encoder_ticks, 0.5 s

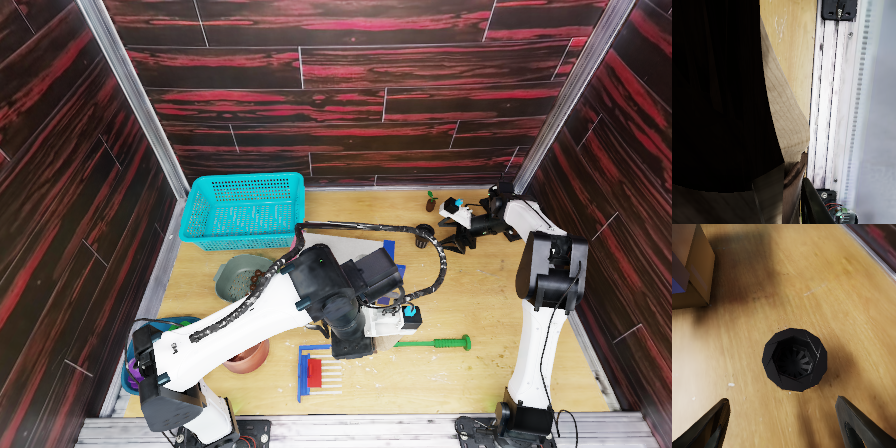R joints -10 133 107 -55 -52 -76, 490 -247 78, 22 76 -62, 95 -30 -3, 75. L joints -65 91 102 -86 8 23, 116 10 248, -1 -27 -96, -100 -3 2, 26. Camera -117 52 882, 63 0 -78, -1 -100 -1
1939,3557,3263,1425,1457,1179,75,1311,3086,3208,1064,2136,2306,26

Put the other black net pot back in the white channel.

1937,3553,3264,1446,1427,1185,76,1317,3065,3228,1069,2142,2312,0
